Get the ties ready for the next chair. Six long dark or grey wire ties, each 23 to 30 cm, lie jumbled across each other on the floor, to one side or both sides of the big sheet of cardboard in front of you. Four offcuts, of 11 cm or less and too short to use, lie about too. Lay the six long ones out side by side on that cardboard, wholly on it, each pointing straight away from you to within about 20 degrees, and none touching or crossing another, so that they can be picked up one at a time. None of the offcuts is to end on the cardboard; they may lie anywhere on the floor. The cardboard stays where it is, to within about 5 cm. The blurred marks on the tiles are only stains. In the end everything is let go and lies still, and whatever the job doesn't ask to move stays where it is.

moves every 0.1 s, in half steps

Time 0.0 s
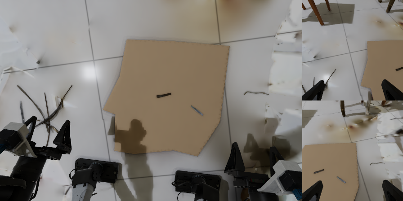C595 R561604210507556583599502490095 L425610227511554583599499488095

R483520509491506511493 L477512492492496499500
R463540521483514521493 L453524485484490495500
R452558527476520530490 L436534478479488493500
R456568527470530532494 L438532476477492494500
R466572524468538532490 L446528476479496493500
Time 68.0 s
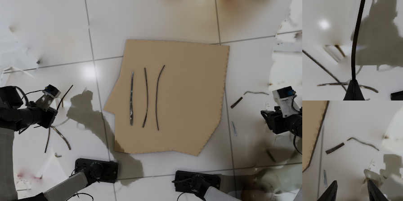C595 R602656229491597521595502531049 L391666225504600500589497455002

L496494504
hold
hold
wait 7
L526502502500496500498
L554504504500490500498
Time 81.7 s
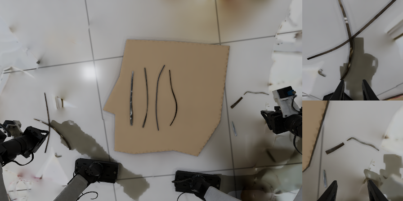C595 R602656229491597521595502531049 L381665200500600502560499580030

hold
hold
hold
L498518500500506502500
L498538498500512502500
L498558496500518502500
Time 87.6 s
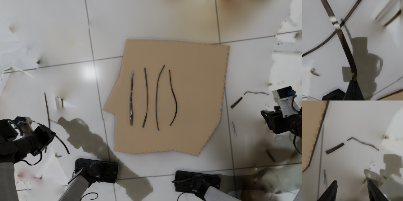C595 R602656229491597521595502531049 L389666201500600502570498572002

L555502512500510498498
L579502517500514496498
L591508510497514492498
L590512504495510490498
L590514502495508490498
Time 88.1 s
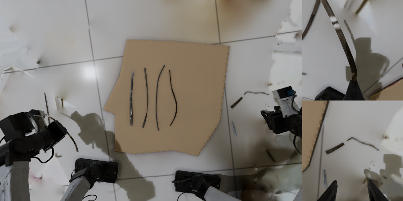C595 R602656229491597521595502531049 L404665206501600504578497562002

L590514502495508490498
L588512502497508490498
L586512504495506490498
L586512504495506490498
L586512504495506492498
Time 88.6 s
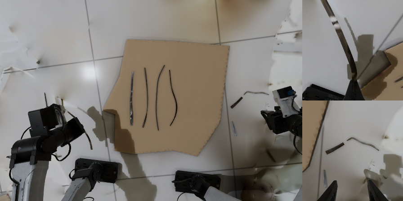C595 R602656229491597521595502531049 L422665210506600504584493553002

L586514504495506492498
L585514508497506492498
L583514512497506492498
L583514516497506492498
L584514520497508492498
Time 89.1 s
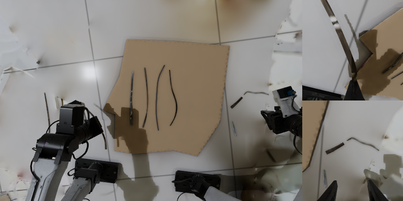C595 R602656229491597521595502531049 L439665211509600502589491544002

L584510524499508492498
L584508524502508494498
L584510524502508494498
L586510524500508494498
L584512524500508494498
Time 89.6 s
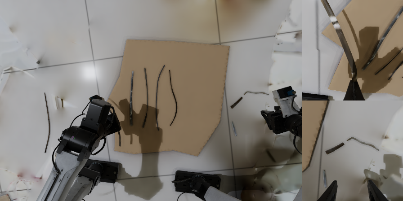C595 R602656229491597521595502531049 L456666215513599502593487535002

L586512524499508492498
L586512522499510492498
L586512522502510494498
L586512522502510494498
L586512522502512494498
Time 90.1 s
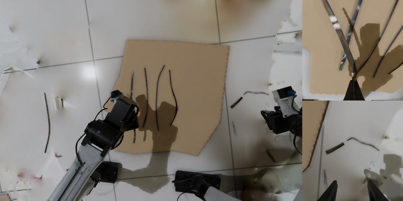C595 R602656229491597521595502531049 L473666219517599502595483526002

L586514522500512494498
L586516522500512494498
L586516520500512494498
L585516518500512494498
L585516518500512494498
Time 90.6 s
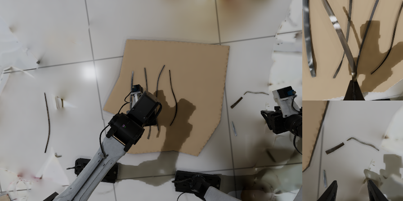C595 R602656229491597521595502531049 L490666223521598502596479517002

L587518518500514496498
L587520518500514496498
L585520516500514496498
L581522514500514496498
L579522513498514498498
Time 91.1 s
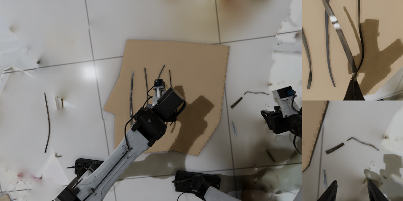C595 R602656229491597521595502531049 L509665228526597503596474507002

L581524512498516498498
L581526510498516498498
L579530509498514500498
L577532509496512502498
L550534503496508504498
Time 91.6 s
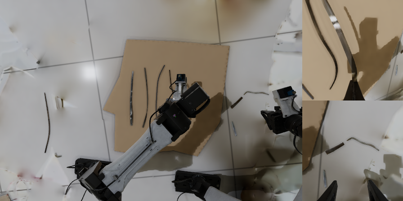C595 R602656229491597521595502531049 L526666232530595504595470498002

L538546499494504506498
L526558498492502507498
L532560504494502506498
L522554500494500506498
L512554497494500504498
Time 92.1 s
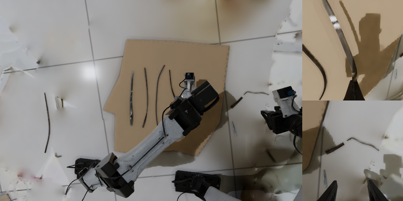C595 R602656229491597521595502531049 L532670233529596502596471497002

L506550496
L504554500
L504560498
L502564496496500506498
L502566496496502506498
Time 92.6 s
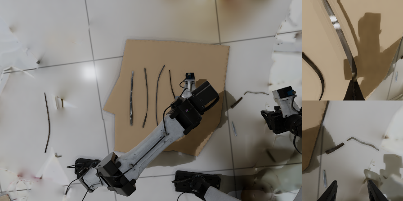C595 R602656229491597521595502531049 L533673233529596502596471498002

L502566496496502506498
L502564496494502504498
L502558494494502504498
L500552494496502504498
L498546494496502506498
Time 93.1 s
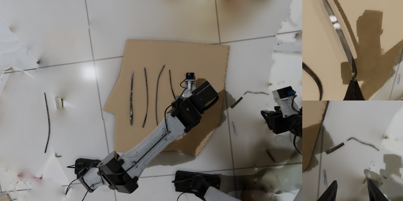C595 R602656229491597521595502531049 L534676233529596502596471498002

L498544494496502506498
L498542494496502504498
L498542494496502504498
L497538492496502504498
L498528494
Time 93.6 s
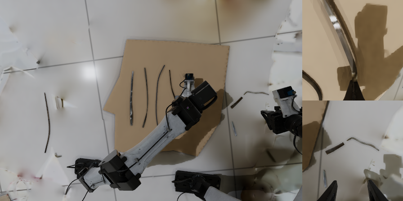C595 R602656229491597521595502531049 L533680233527596501596473498002

L500512498
hold
L500496502
L500496502
L498496500
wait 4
L500496500
L500496500
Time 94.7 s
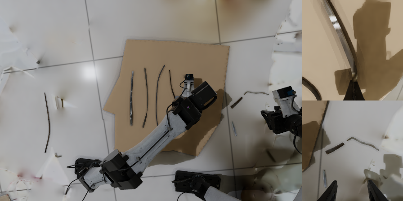C595 R602656229491597521595502531049 L534682232527596500596473498002

L500494502500500500521
L500492502500500500521
L484456499500498500515
L470418496
L445414494502498502500
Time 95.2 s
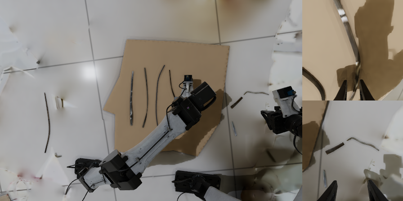C595 R602656229491597521595502531049 L531680231525597499597475498022

L427414491
L413434494504498500500
L409458494
L416474496504500502500
L421480495
